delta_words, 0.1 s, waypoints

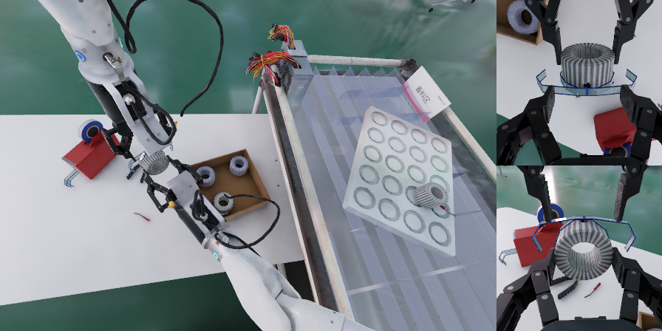R -155 525 265, -67 16 73, 74 0 67, 62. L -175 490 289, 0 100 1, -73 1 -68, 72. Camera 717, 14 87 47, 99 -15 0

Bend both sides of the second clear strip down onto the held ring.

R up 1 tipaway 0 close 17 L right 3 down 30 near 3 tipaway 0 open 1
